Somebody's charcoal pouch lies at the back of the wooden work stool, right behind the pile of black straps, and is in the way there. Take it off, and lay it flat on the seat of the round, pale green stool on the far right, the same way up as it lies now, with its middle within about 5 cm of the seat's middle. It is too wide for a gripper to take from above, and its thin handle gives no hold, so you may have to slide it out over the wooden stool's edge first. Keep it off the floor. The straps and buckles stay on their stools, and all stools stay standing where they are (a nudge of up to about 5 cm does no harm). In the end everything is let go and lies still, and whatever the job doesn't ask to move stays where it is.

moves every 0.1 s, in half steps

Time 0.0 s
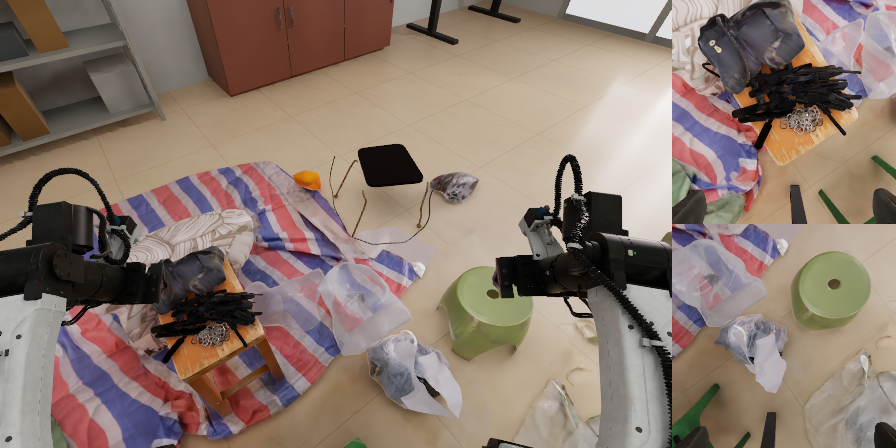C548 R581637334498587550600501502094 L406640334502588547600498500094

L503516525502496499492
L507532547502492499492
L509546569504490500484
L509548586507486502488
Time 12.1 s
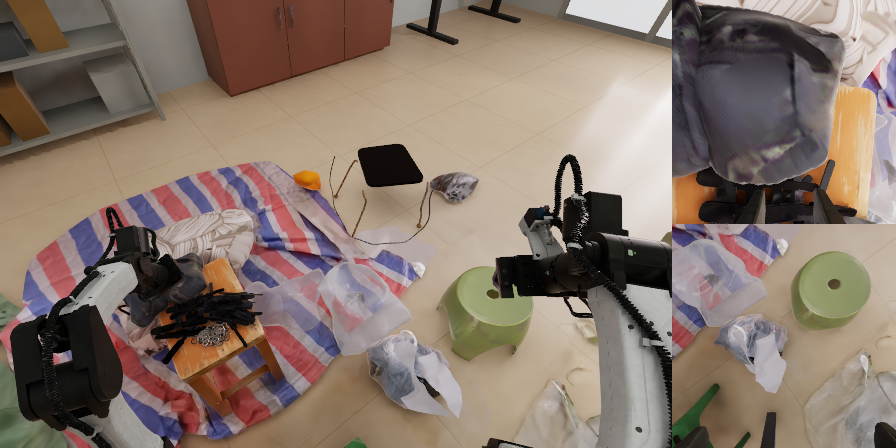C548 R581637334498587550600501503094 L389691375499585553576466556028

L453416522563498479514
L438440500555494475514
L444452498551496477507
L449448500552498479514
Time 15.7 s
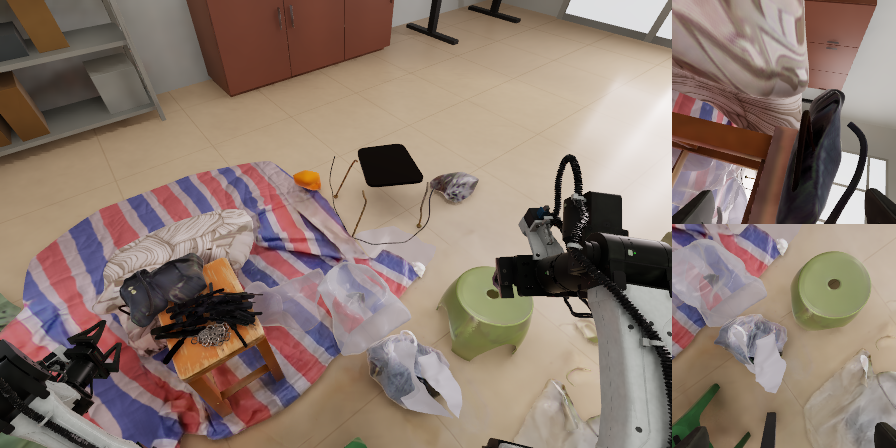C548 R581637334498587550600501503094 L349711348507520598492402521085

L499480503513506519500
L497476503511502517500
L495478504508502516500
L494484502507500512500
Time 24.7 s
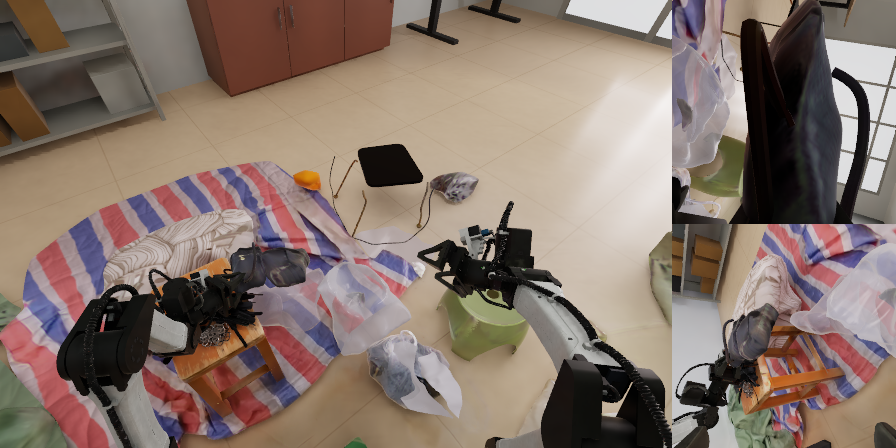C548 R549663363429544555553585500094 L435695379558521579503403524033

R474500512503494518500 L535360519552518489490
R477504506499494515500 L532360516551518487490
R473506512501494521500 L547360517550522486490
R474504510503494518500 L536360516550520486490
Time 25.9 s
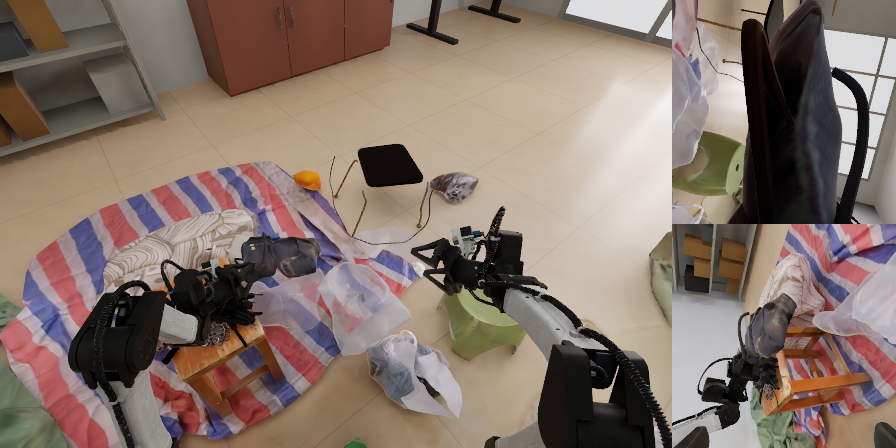C548 R544665366422533553540592502094 L443689384562514577500402518033

R469524524500500528500 L597400509544530492490
R475510524502500523500 L590416501538528492490
R476498528506500523500 L585434500533526492490
R475492531510502526500 L579448505529524491490
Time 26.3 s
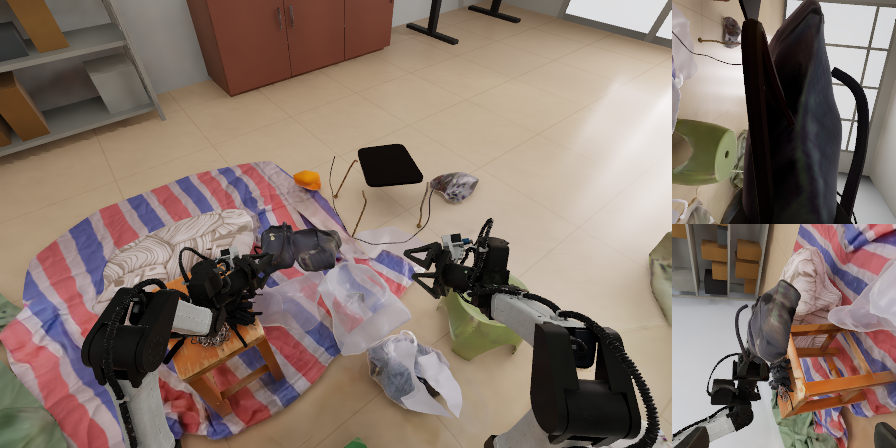C548 R541670368419526552530595499094 L455683386570507571500401511033

R471500530508502527500 L583452510527524492490
R477502525506502523500 L575448506527522492490
R482492526508502521500 L567446503526520490490
R486486525511502519500 L556452502524516491490
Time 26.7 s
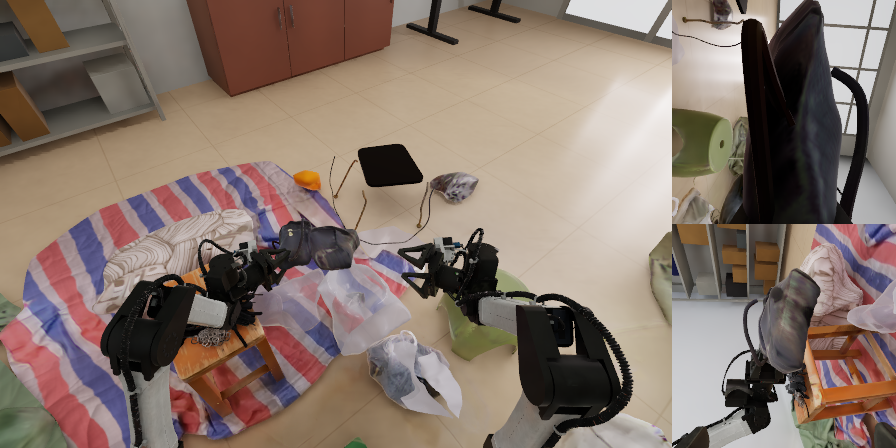C548 R536673372416515553517599499094 L468682388576504565499400507033

R486490520509502518500 L548458503522514492490
R487494516506502515500 L544460498522514492490
R490492512507502512500 L538460499521512492490
R492490514506502511500 L532460499521510492490
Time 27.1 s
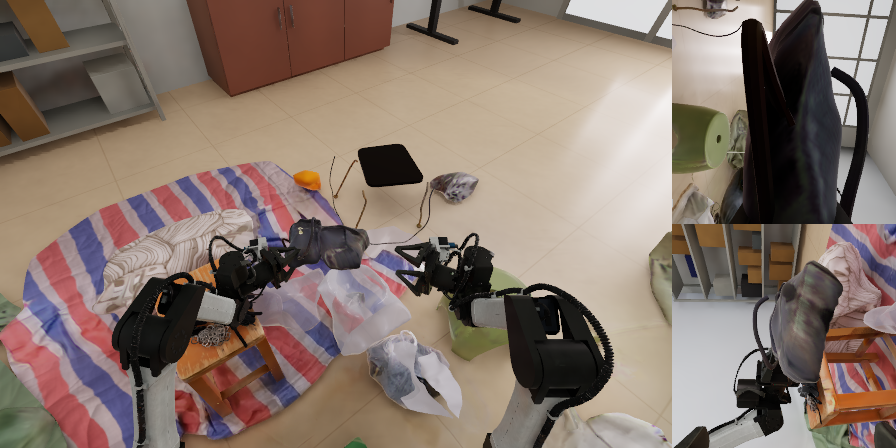C548 R534674374415508553510600501094 L473682389579503562499400506033

R495496510505502509500 L527460498520510490490
R495500510503504507500 L525462499518510491490
R495500510502504506500 L527464498518510491490
R495500510502504506500 L527462498519510493490
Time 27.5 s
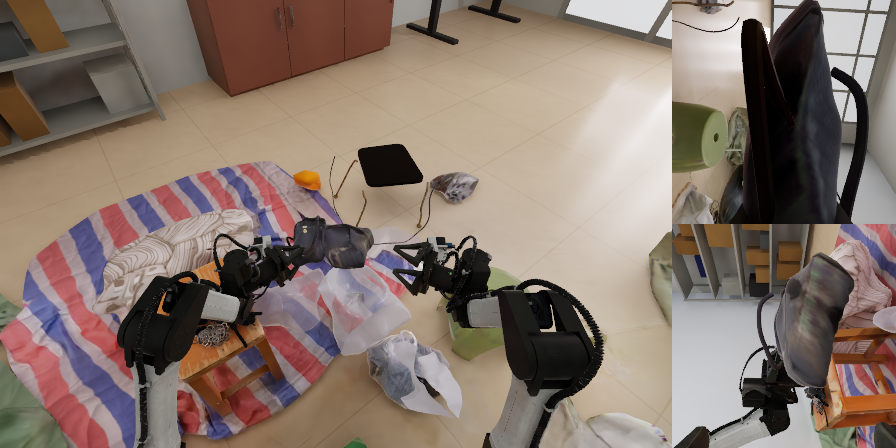C548 R533674375415504552506600501094 L476682390580502560498400505033

R497502510501504504500 L524464495519510493490
R502502510 L518464496519508493490
R503500509 L512468493517506494490
R503500509 L509468495516506492490
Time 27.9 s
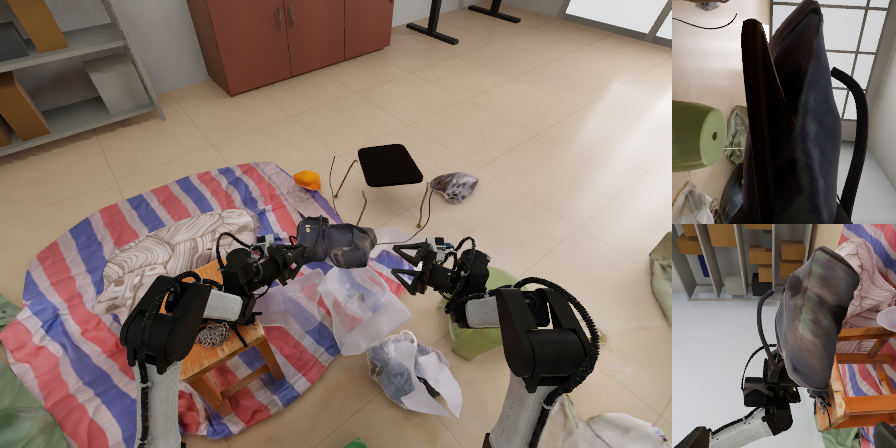C548 R533674375415503552504600501094 L478681390581501559498400505033

R503500509 L509468495516506492490
R503502509 L510466492517506494490
R503502507 L508464493519506493490
R503500507 L508460493519506493490
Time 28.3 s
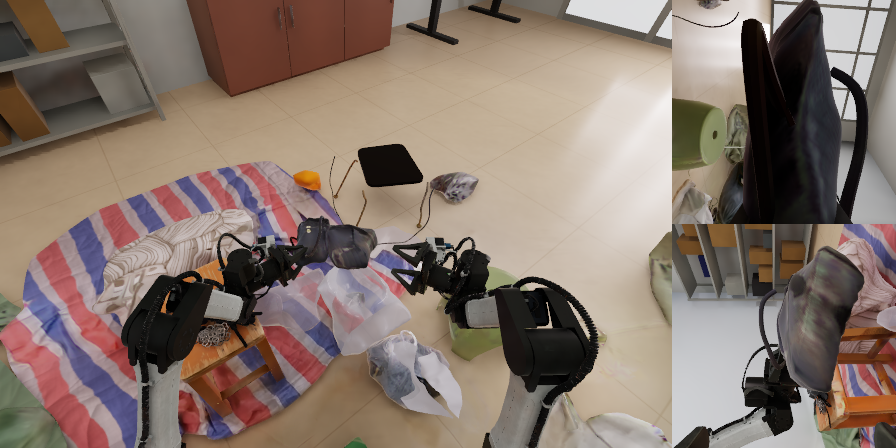C548 R533674375415503552504600501094 L478682390581502559498400506033

R502498506 L506462493519506493490
R502498506 L504464494518504496490
R502498506 L502472495516504496490
R501498504 L501480497512502498490
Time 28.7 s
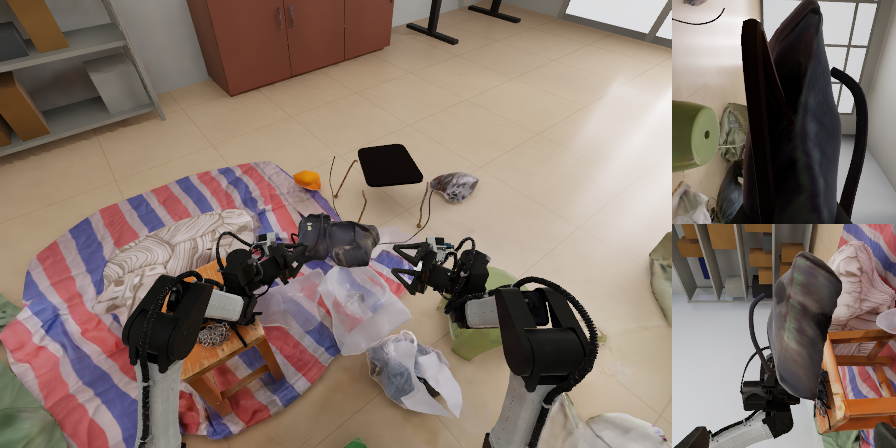C548 R533674375415503553504600501094 L479678390582496557496400500033

L499486498508500499490
L498494501
hold
L498504501
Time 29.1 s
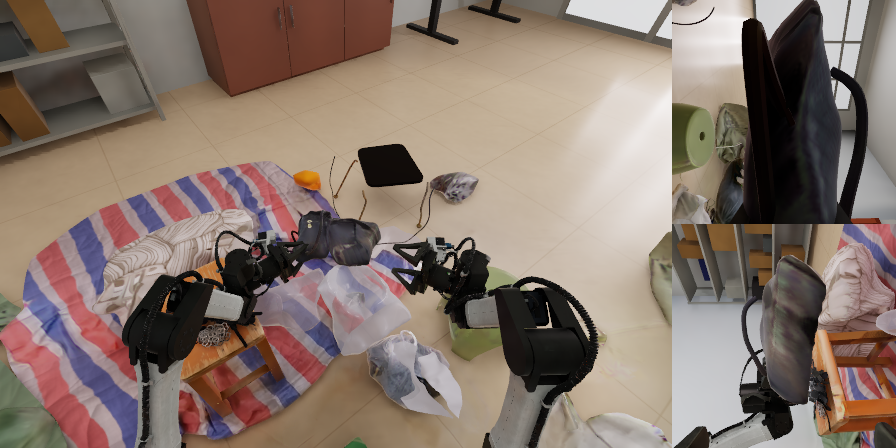C548 R533674376416503554504600501094 L479677389582494556495400497033

L498504501
L498504501
L498504501
L498504501
L498504501
L498504501
L498504501
R479502518500500504500 L500504500
R458508537497500510500 L500504500
R440510552497500514494 L500504500
R435508556497502514494
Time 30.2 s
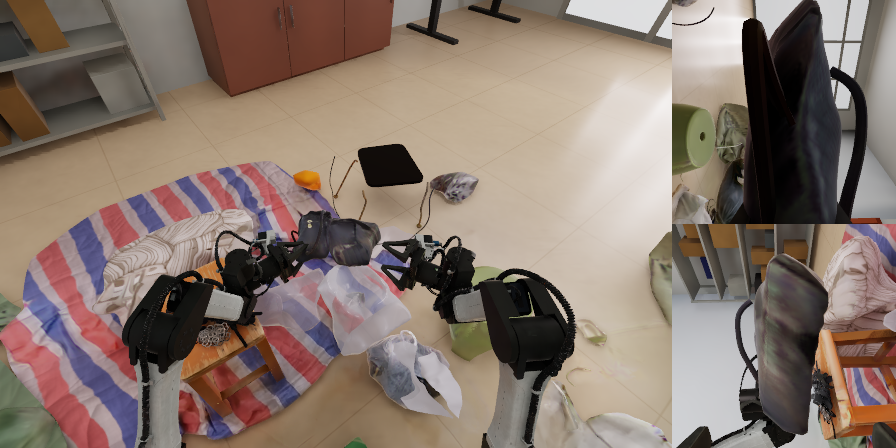C548 R525677381414501552501600500090 L479677389582494556495400497033

R458498543498504511500 L500504500
R464488541501506508495
R469488537502506506495
R466494536501506504500
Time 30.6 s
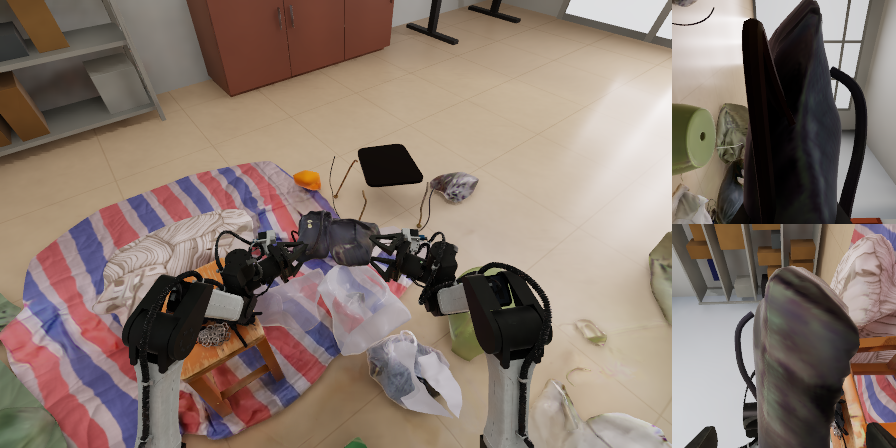C548 R518676387415497552497600501084 L479677389582494556495400496033

R477500524 L500504500
R482504521
R487506522
R485508523
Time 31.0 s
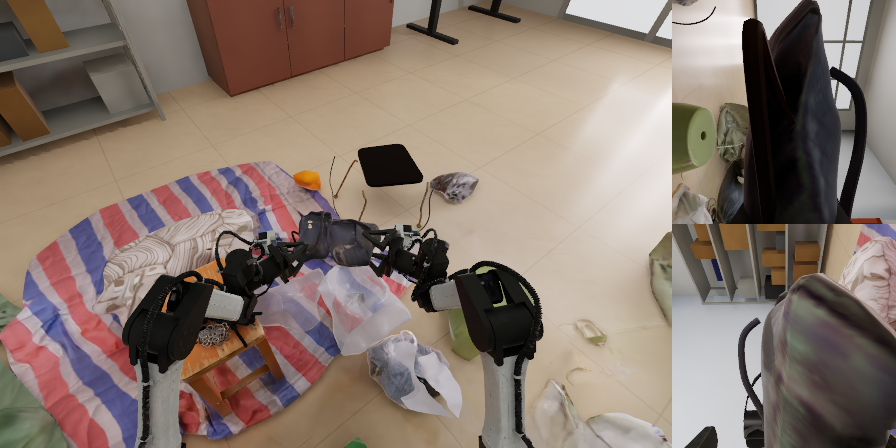C548 R514675389415496553496600503084 L479677389582494556495400497033

R485512516494502500500
R487514516491502499500
R487514518491502499500
R487516518491502499500
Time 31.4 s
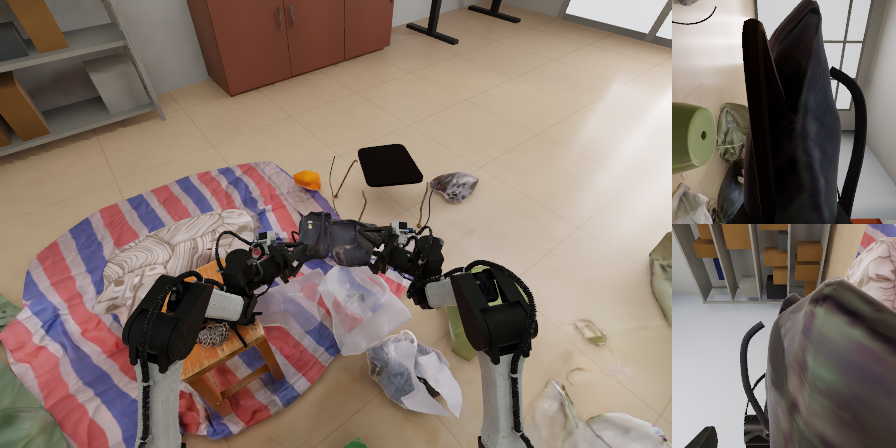C548 R511674391415494552496600504084 L479677389582495556495400497033

R488520515491502499500
R493522511489502500460
R499522509489504500460
R501518508489504500460
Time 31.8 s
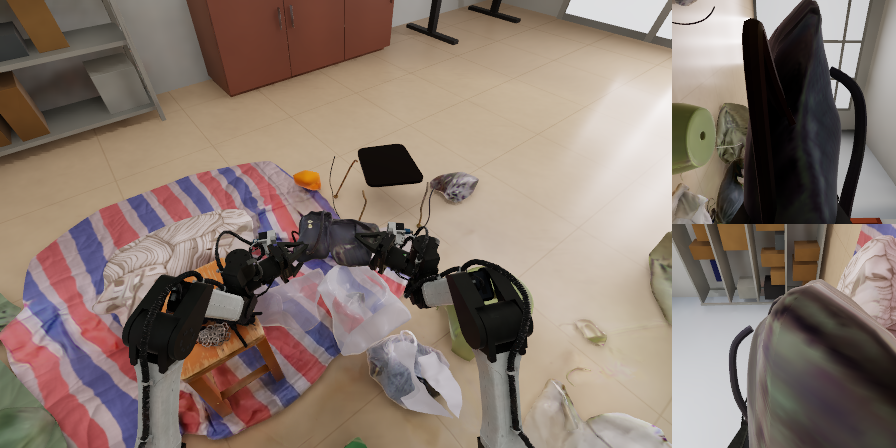C548 R510676392415496552496600502045 L479677389582494556495400497033

R500504506496502500460
R501500504497502499463
R501500504499502498464
R501500504499502498464
R501500504499502498464
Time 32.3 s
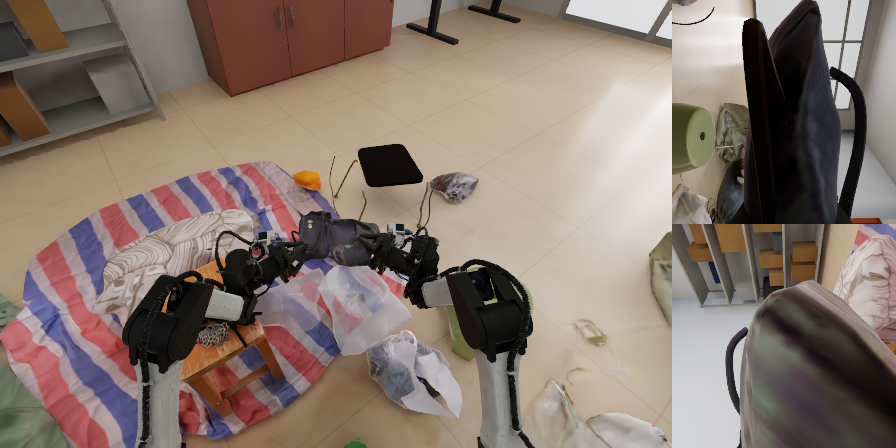C548 R510676392415497553496600500037 L479677389582494556495400497033

R501500504
R501500504
hold
hold
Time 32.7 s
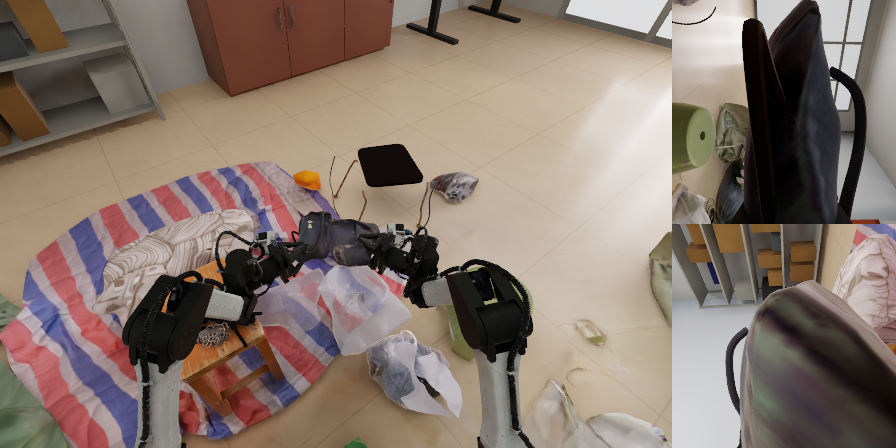C548 R510677392415497553496600499037 L479677389582494557495400498033

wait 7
R503496501
hold
L499500498500502500540
L499500498500502500540
R502496499 L499500498500502500540
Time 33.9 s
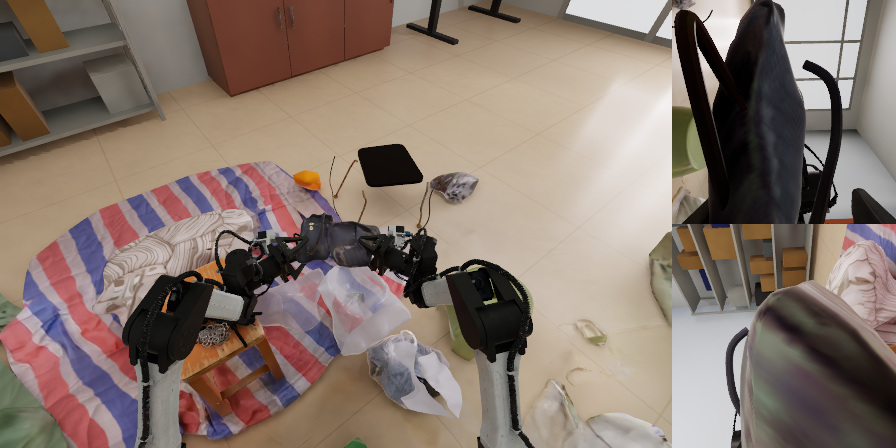C548 R510680393417502555499600496036 L479676389582493557496400495073

R498478494507496506490 L500506500493502498524
R497474493509494507490 L500506500493502498519
R495474493509494507490 L500508500493500498508
R495474493509494507490 L498508501493500498500
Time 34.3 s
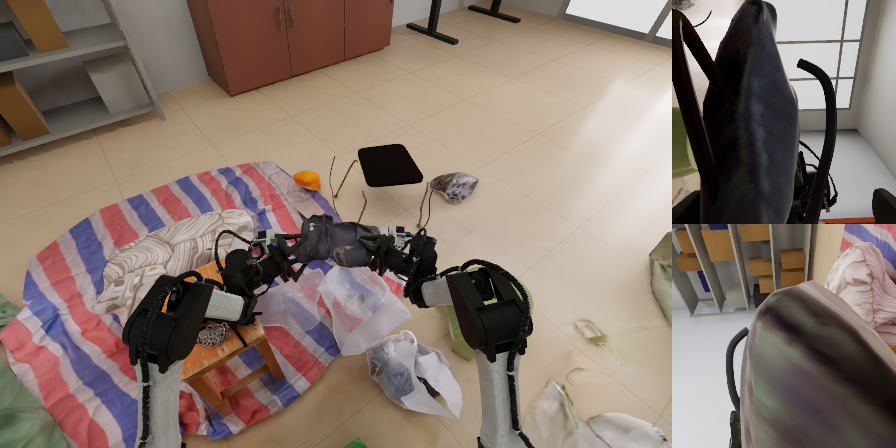C548 R510680393417502556500600496036 L479676389582493557496400494094

R496474495509494507490 L500508500493500498500
R498476494507496506490 L500508500493500498500
R527488492506500504490 L477508485493500498500
R557500492503506501490 L457508471
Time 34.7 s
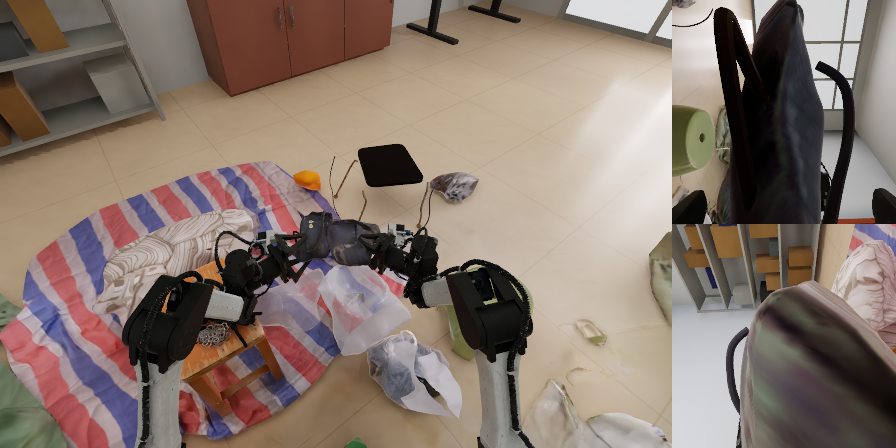C548 R511678393416498555497600499036 L478677388582494557495400497094

R559506491500506500490 L458506467
R578508497499512498490 L451494467
R582496497502512499490 L451486467506502500500
R586492491504512499490 L450488459506504500500
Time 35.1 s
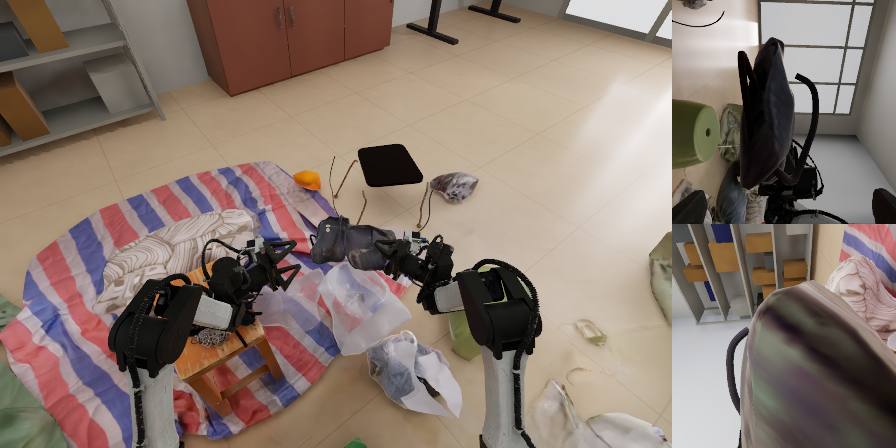C548 R522683392420501560498600495036 L471678384581496558495400500094

R563484492506508498490 L465490468506506500500
R565476491507508497490 L482490479506506500500
R566474488509508497490 L497492486504506500500
R577478484509510497490 L500496487
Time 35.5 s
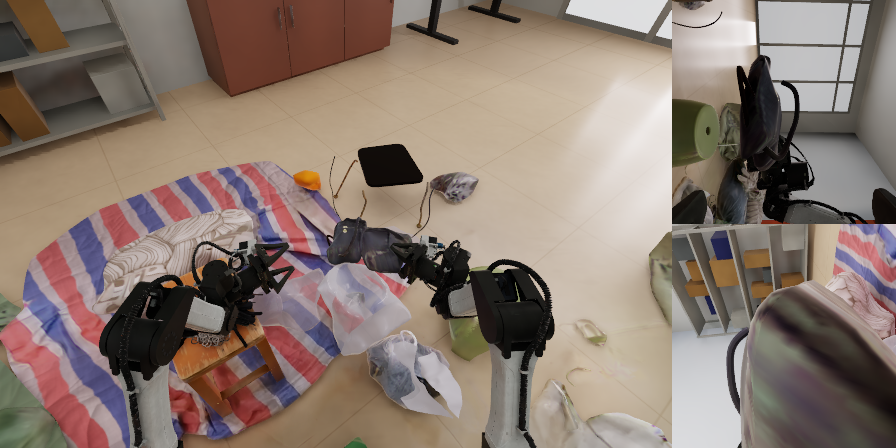C548 R532685392423502564497600493036 L468677382581495558495400498094

R564480489509508497490 L498496488
R567484492509508495490 L498498488
R569486489509508495490 L497498493
R578492486506508493490 L497498497
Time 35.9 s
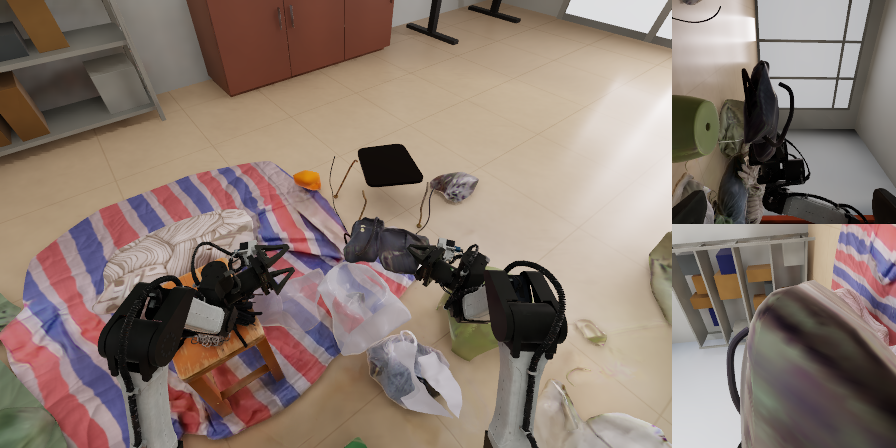C548 R545686391428502569497600493036 L468677381583494556495400498094

R563490487506508493490 L496498500
R564492489506508493490
R563496487506508493490
R574502485506508493490
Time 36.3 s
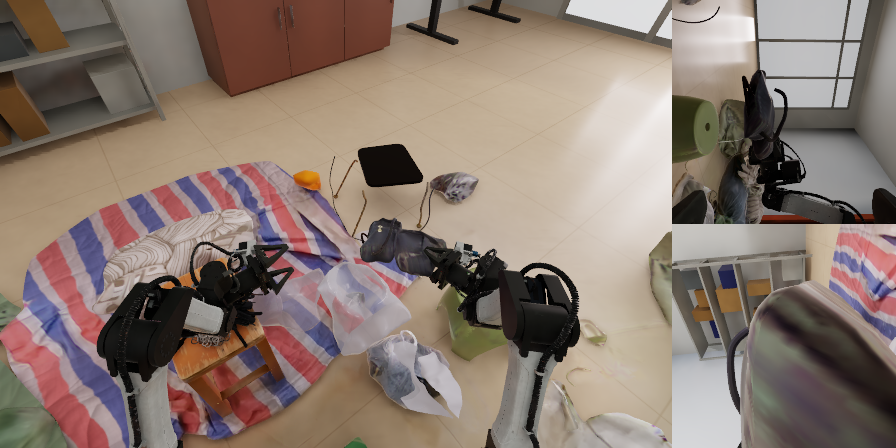C548 R556688391433503574497600494036 L467677381583494556495400497094

R559500487506506493490
R563508487504508494490
R563520485502508493490
R573532484498508494490
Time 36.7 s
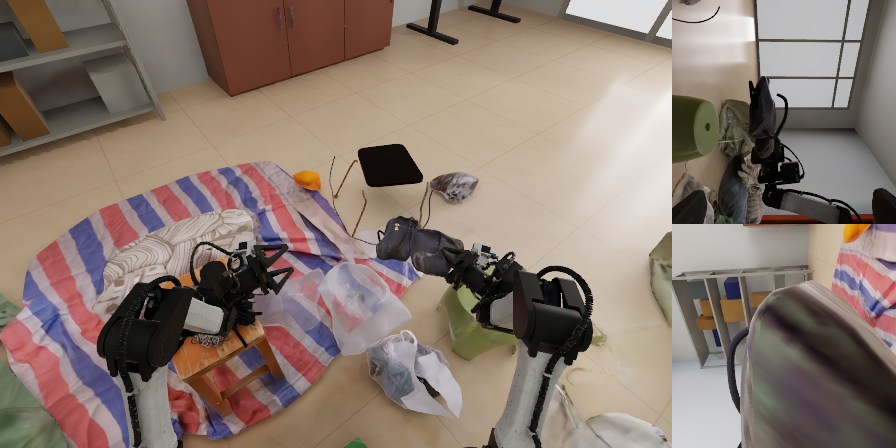C548 R567687390437501578499600497036 L467677381583494556495400497094

R559534487496506495490
R562544488494508496490
R562556488492506496490
R570566487492508496490
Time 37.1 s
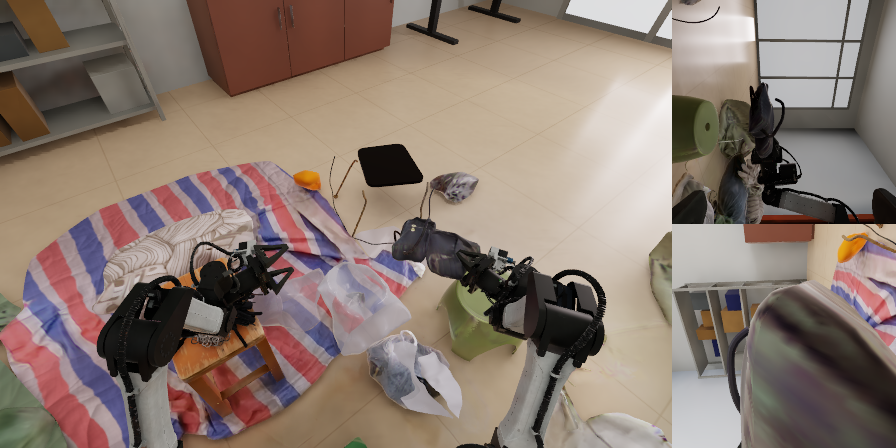C548 R578690389442502581500600497036 L467677381583494556495400497094

R556556490492506496490
R562550494494508496490
R563544496496506495490
R571552497496506495490
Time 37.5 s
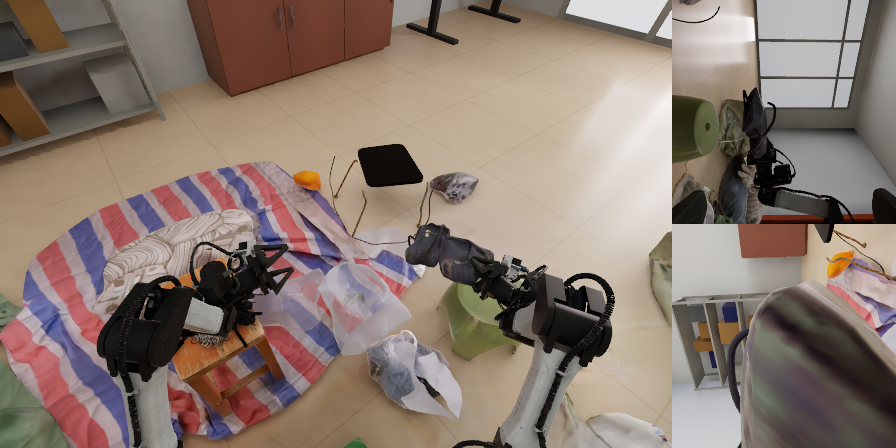C548 R586694388446504584501600496036 L467677381583494556495400497094

R560550495495506498490
R562556494493506498490
R559556493493506498490
R568562494495506498490
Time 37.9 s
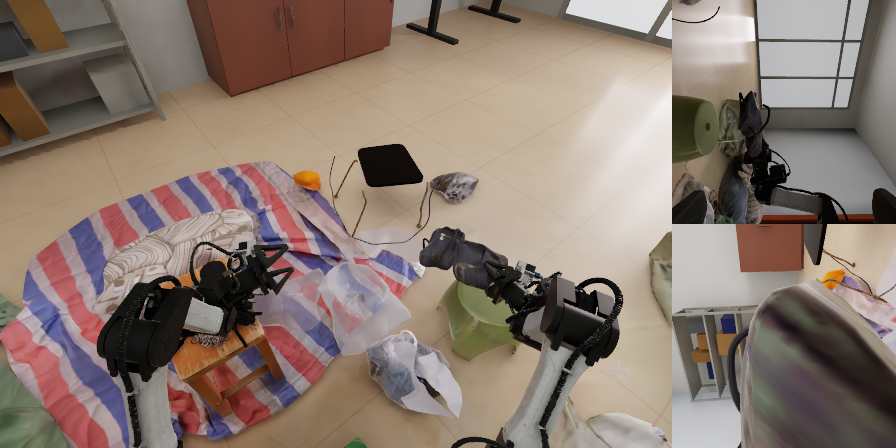C548 R599700387452504588502600496036 L467677381583494556495400497094

R555554492493506498490
R559558491493506498490
R559558491493506498490
R568566494494506500490
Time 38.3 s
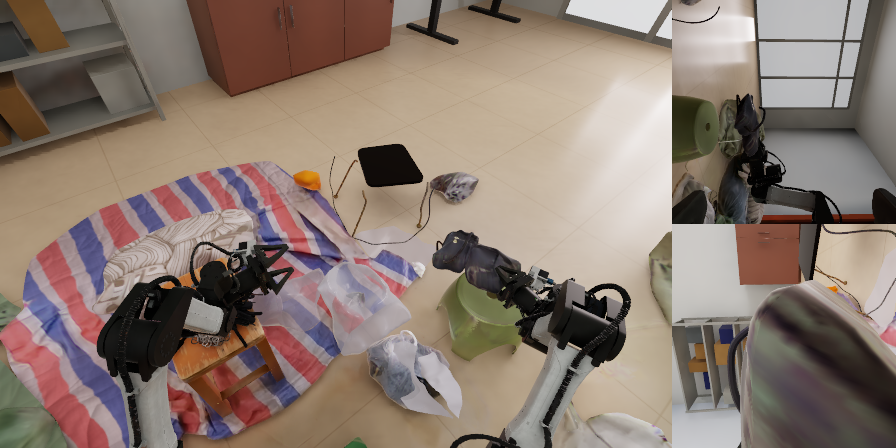C548 R609705387457505590503600497036 L467677381583494556495400497094

R554562491490506502490
R555564488490506502490
R556564490490506502490
R567574492489506504490
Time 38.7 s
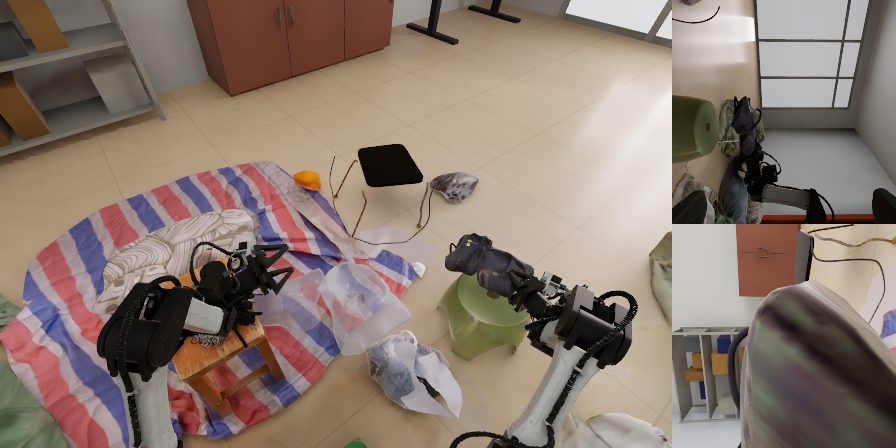C548 R619709387462504592506600498036 L467677381583494556495400497094

R553570489488506507490
R552578485484506508490
R551582487484506508490
R556588490486506507490
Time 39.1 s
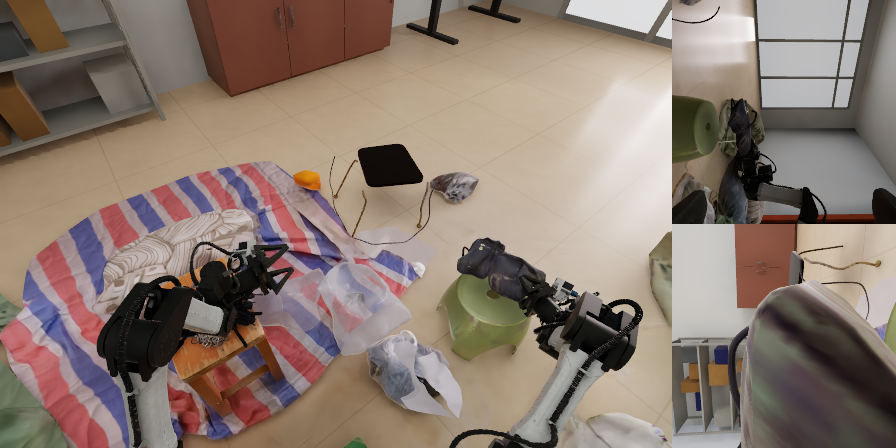C548 R629715387467505594507600497036 L467677381583494556495400497094

R548602486484504508490
R534608483484504508490
R517602487485500510490
R500580489485498510490
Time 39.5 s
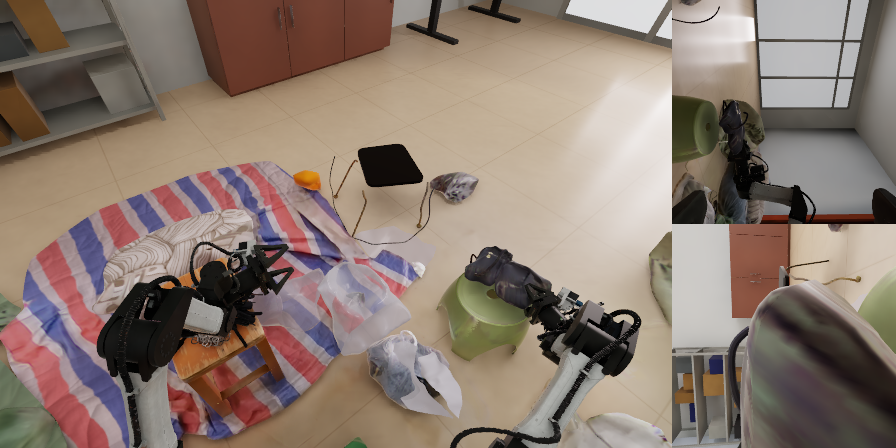C548 R636726386471507595507600495036 L467677381583494556495400497094

R495570491486496509490
R495562491488496507490
R495564493488496507490
R494568489488496509490
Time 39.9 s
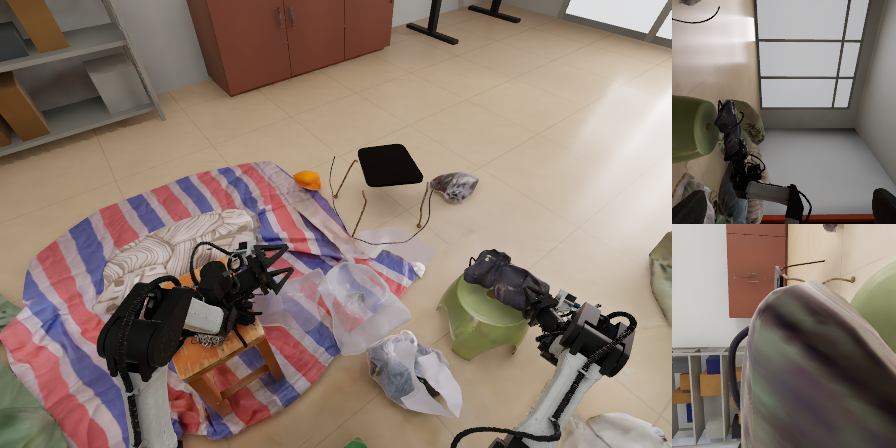C548 R636729386471507595508600495036 L467677381583494556495400497094

R491566488486498509490
R491564488486498509490
R491560488488498509490
R494558489488498509490
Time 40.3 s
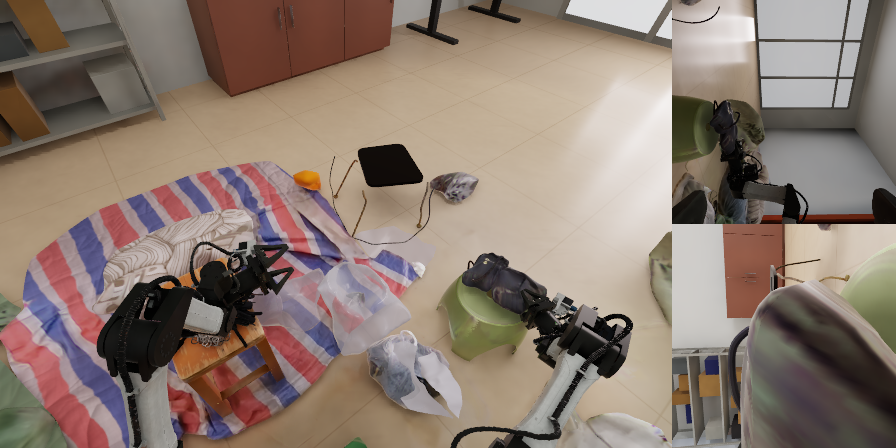C548 R636733386471508595507600494036 L467677381583494556495400497094

R494554489488498509490
R492548490488498509490
R494542489490498508490
R495540491489498506490
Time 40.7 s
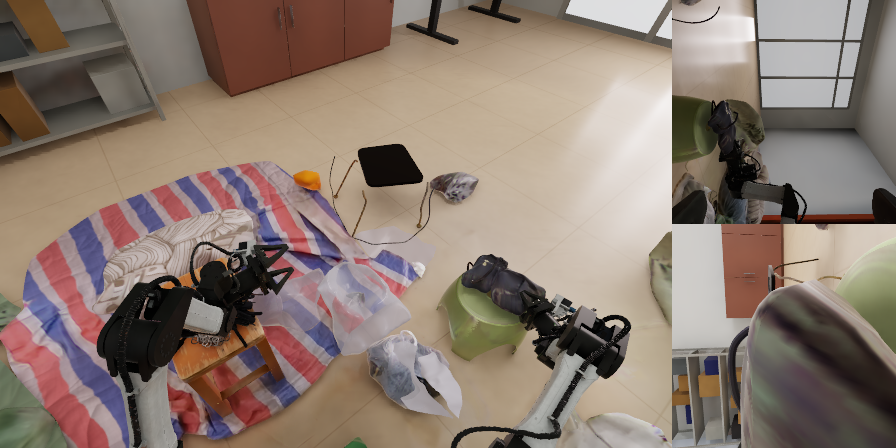C548 R636735386471508595506600493036 L467677381583494556495400497094

R494540489489498506490
R494540489490498508490
R494538489488498509490
R495530491490498508490
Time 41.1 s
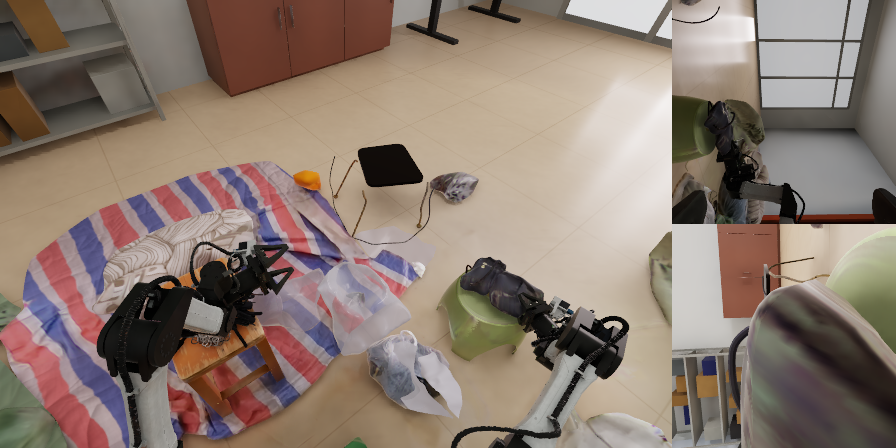C548 R635738386470510595505599491036 L467677381583494556495400497094

R495516493494498507490
R499504496
hold
hold
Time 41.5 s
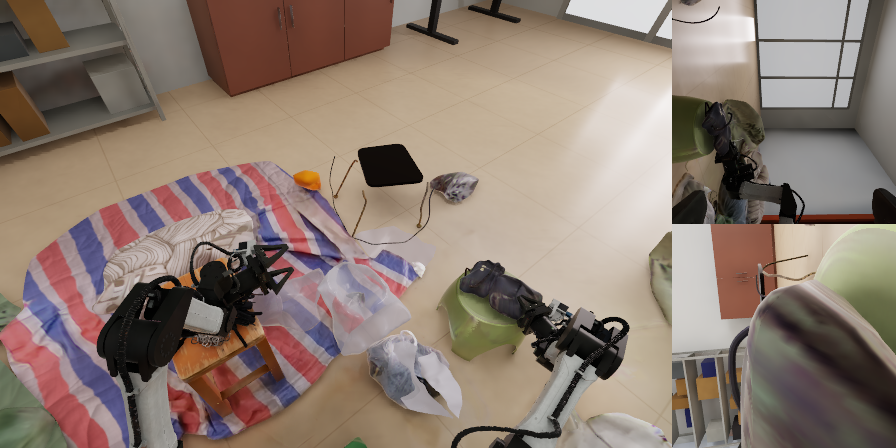C548 R635740385470512595504599489036 L467677381583494556495400497094

hold
hold
hold
hold
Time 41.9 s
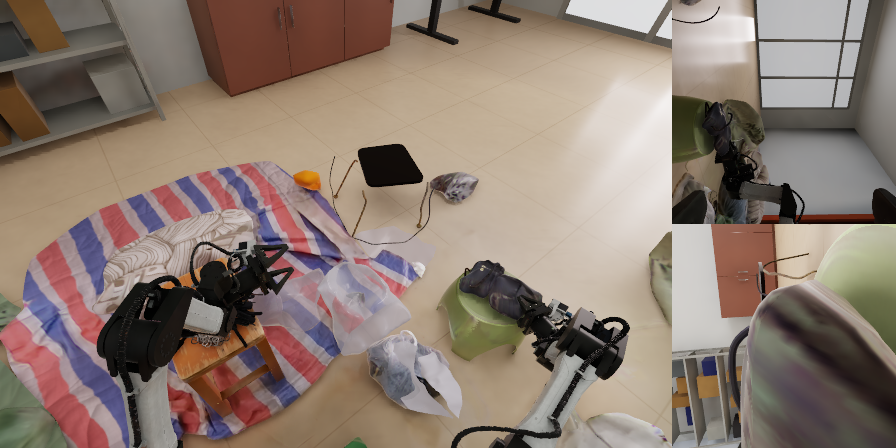C548 R635740385469511594504599489036 L467677381583494556495400497094

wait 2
R499500503492500496521
R498502505485500495521
R497498510473500491537
R498486518463502486520
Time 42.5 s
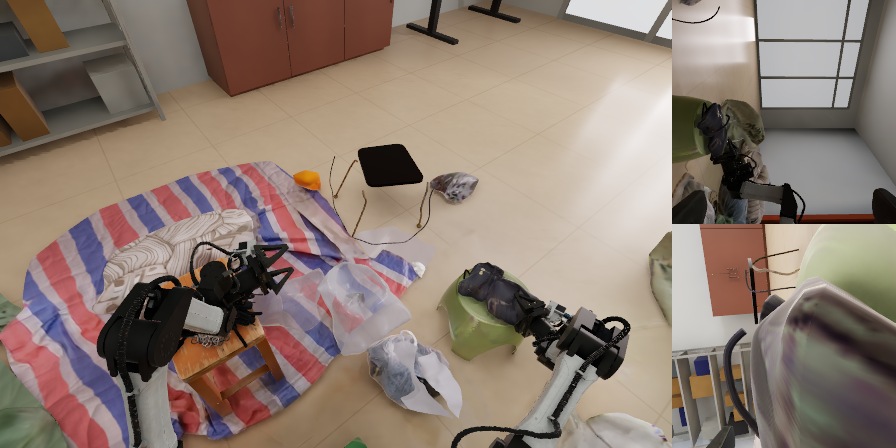C548 R634742384468516593504599485064 L467677381583494556495400497094

R501476525455504483519
R491490522449506483510
R482510520445504484505
R480518516445504484500
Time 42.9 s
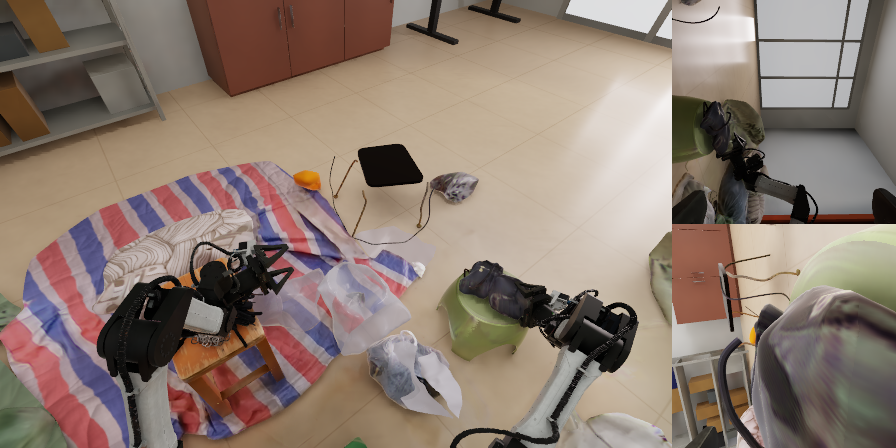C548 R635738389471536589513593466084 L467677381583494556495400497094

R497514480457504488500
R511502445469502490500
R515494443481502494500
R521496424484504497500
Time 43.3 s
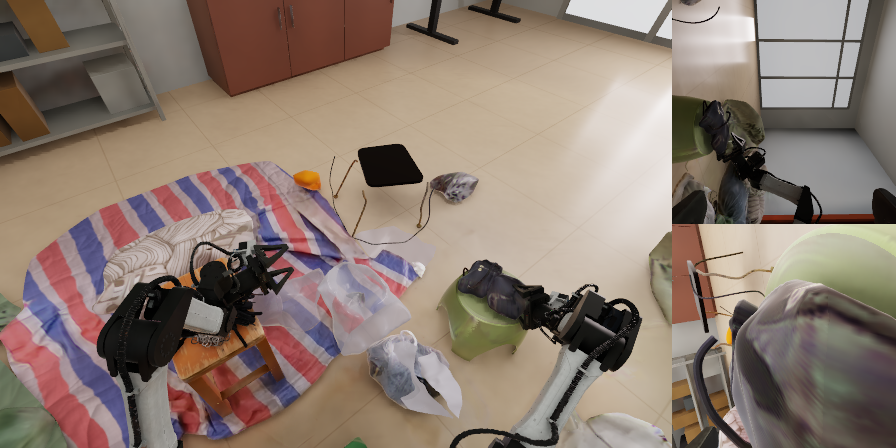C548 R636740386472546584517589457084 L467677381583494556495400497094

R522498411487504499500
R510494424487500500500
R509466426491498499500
R505442428494494500500
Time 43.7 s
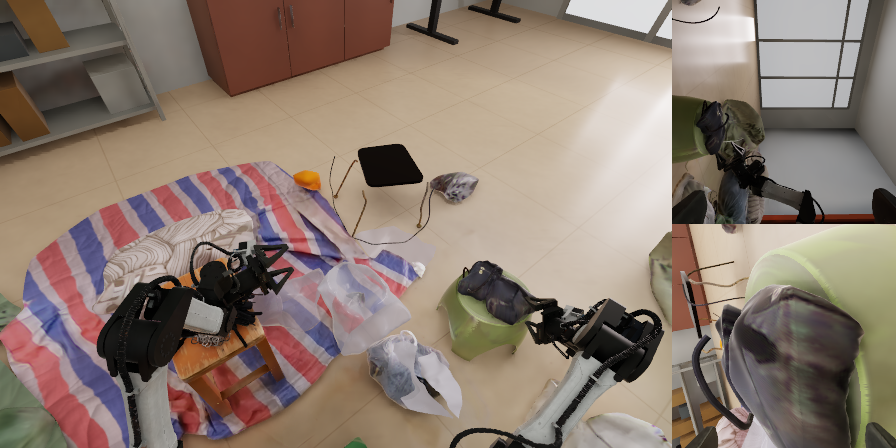C548 R641739375475549584517587454084 L467677381583494556495400497094

R500408419492494501500
R501392410491496503500
R486424428489496506500
R472466453489494511500
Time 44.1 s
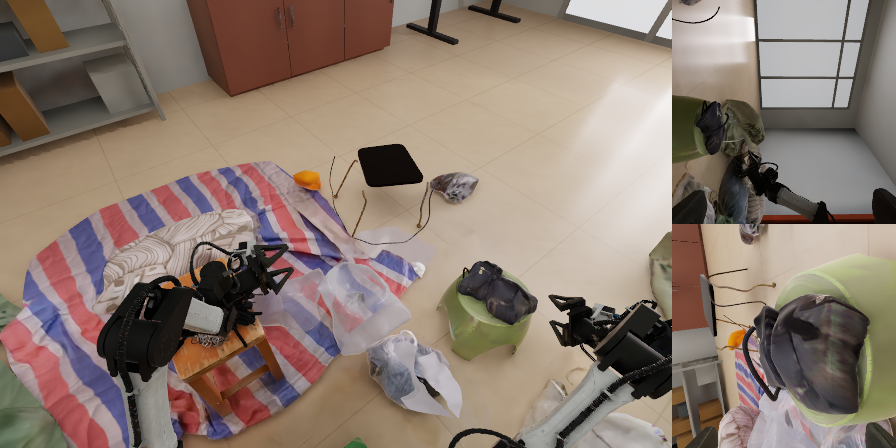C548 R648722367479547586522588457084 L467677381583494556495400497094

R456508467486494514500
R449528472483494517500
R454524474484496514500
R457522477486496514500
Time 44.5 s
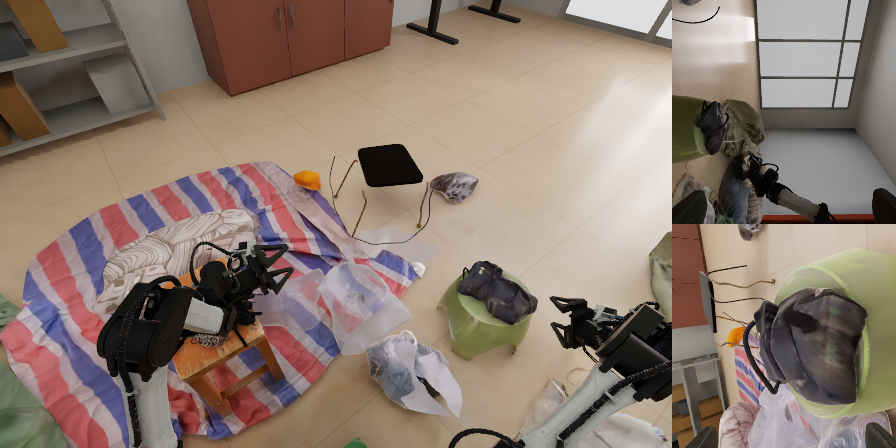C548 R647722365477548584520587456084 L467677381583494556495400497094

R463516482488498513500
R477506489490498508500
R486498497495498504500
R496494500
